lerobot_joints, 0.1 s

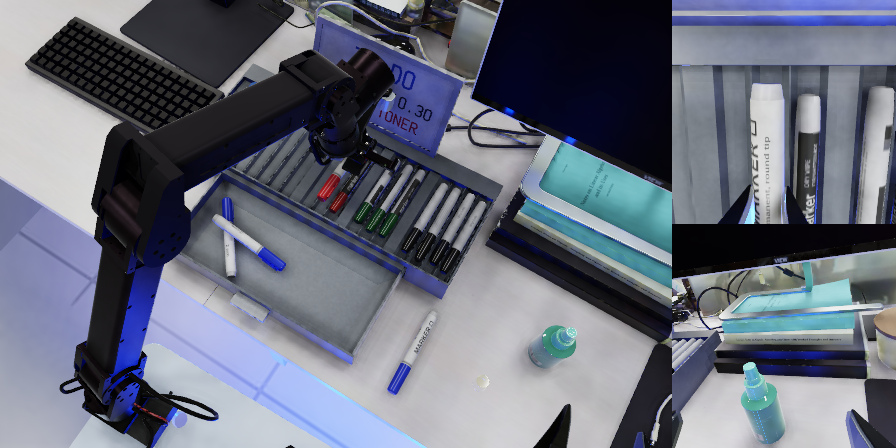R joints 12 1 1 -2 1 10, 241 -256 164, 98 19 -8, 18 -97 -17, 88. L joints -15 118 105 -58 -5 -12, 458 192 93, 25 -1 -97, -4 -100 0, 14. Camera 25 -26 867, 38 21 -90, 48 -88 0
{"right_j1.pos": 11.8, "right_j2.pos": 0.6, "right_j3.pos": 1.1, "right_j4.pos": -1.9, "right_j5.pos": 1.5, "right_j6.pos": 9.8, "right_grip.pos": 100, "left_j1.pos": -15.5, "left_j2.pos": 117.8, "left_j3.pos": 104.5, "left_j4.pos": -58.5, "left_j5.pos": -5.0, "left_j6.pos": -12.4, "left_grip.pos": 16}

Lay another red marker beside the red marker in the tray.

{"right_j1.pos": 11.8, "right_j2.pos": 0.6, "right_j3.pos": 1.1, "right_j4.pos": -1.9, "right_j5.pos": 1.5, "right_j6.pos": 9.8, "right_grip.pos": 100, "left_j1.pos": -15.5, "left_j2.pos": 117.9, "left_j3.pos": 102.5, "left_j4.pos": -56.0, "left_j5.pos": -5.1, "left_j6.pos": -12.5, "left_grip.pos": 0}
